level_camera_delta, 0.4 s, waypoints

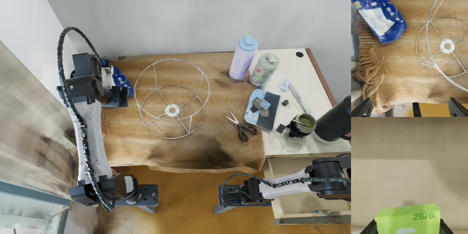R 599 915 159, -2 94 33, 100 1 3, 68. L -231 604 406, 2 87 49, 100 0 -3, 93. Camera 914, -2 88 48, 100 2 0

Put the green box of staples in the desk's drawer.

R508546476500497500496 L500500500
